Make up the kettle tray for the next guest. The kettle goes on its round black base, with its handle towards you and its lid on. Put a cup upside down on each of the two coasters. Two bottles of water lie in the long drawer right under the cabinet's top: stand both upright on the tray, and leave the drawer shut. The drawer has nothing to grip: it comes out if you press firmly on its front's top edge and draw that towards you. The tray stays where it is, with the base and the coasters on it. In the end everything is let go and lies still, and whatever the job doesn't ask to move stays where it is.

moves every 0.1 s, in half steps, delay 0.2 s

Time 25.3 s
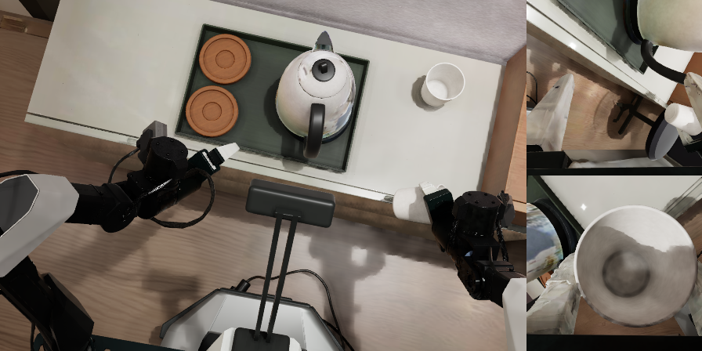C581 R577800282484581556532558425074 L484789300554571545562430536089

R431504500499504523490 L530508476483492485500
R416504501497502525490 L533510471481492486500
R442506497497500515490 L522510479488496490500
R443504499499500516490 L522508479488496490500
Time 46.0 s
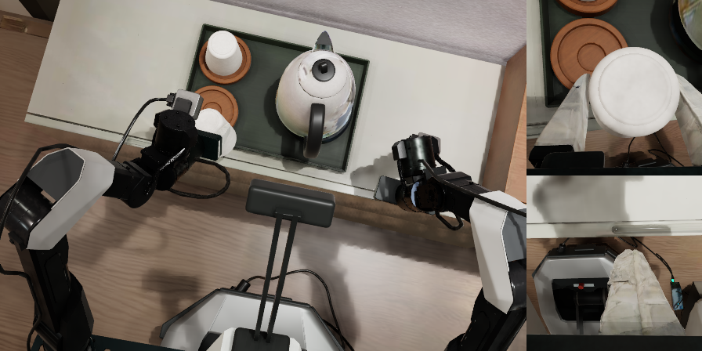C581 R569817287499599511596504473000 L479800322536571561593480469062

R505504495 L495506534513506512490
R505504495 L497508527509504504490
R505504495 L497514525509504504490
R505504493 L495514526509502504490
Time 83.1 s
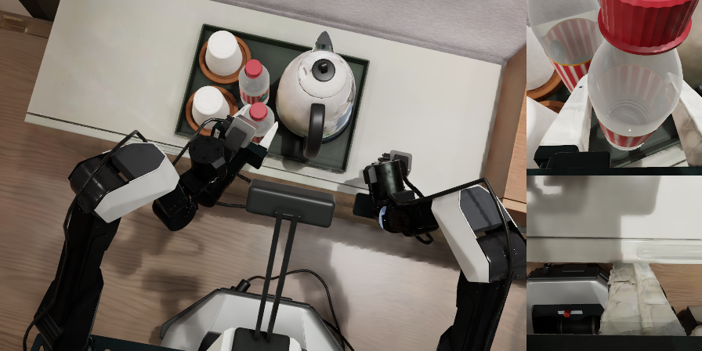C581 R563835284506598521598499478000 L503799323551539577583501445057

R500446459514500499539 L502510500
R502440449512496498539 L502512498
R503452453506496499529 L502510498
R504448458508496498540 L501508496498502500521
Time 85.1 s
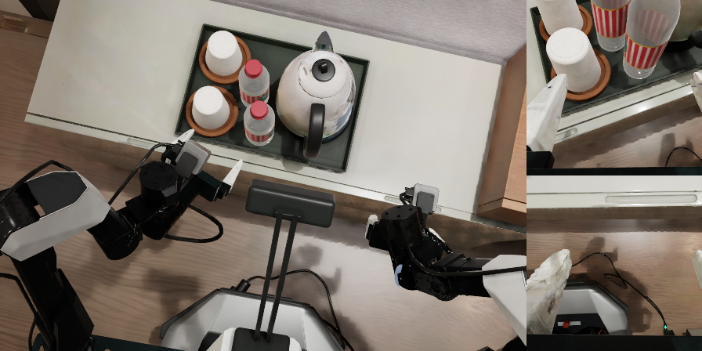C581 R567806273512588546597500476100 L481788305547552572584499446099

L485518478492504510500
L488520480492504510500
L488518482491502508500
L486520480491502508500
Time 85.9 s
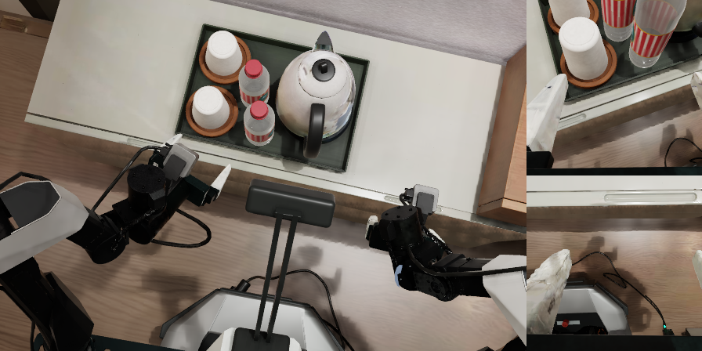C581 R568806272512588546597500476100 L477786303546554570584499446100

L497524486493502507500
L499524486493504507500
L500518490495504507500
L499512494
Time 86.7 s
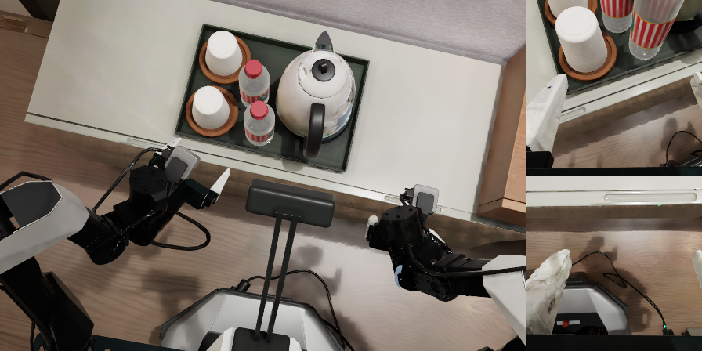C581 R568806272512588545597500476100 L476788302545557569584500445100

hold
hold
hold
hold
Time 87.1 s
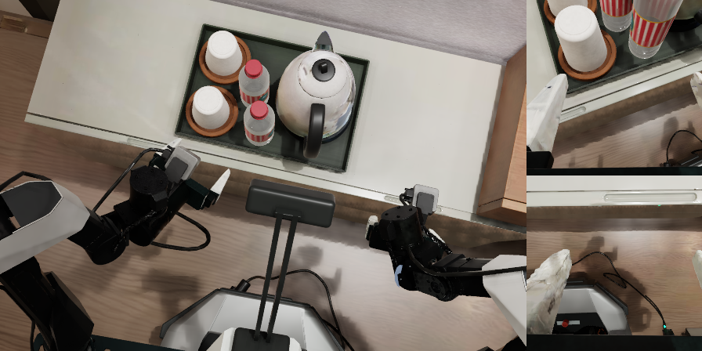C581 R568806272512588545597500476100 L476788302545557569584500445100

hold
hold
hold
hold
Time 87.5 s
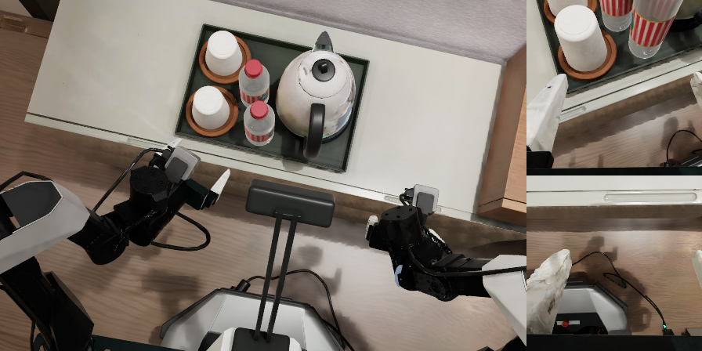C581 R568806272512588545597500476100 L476788302545557569584500445100

hold
hold
hold
hold
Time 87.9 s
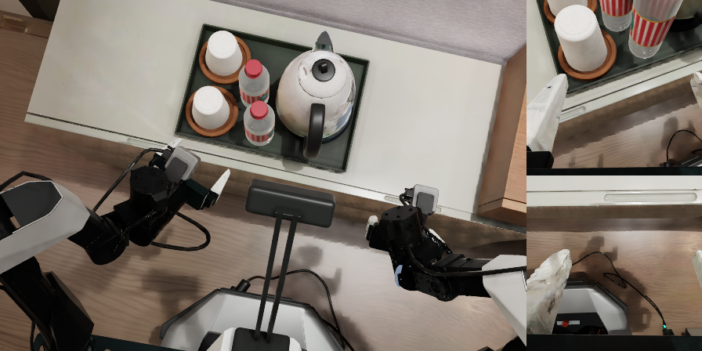C581 R568806272512588545597500476100 L476788301545557569584500445100

done
